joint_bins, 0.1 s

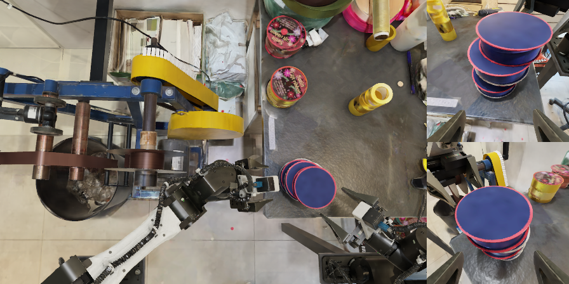R joints 0 20 20 -30 -43 -22, 187 -235 125, 63 68 -37, 74 -68 1, 77. L joints -51 102 59 11 30 17, 237 -77 98, 7 -89 -45, -100 -8 0, 75. Camera 233 53 843, 14 0 -99, -1 -100 0

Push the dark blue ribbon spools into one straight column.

131 131 128 132 130 130 209 128 129 129 130 129 129 201
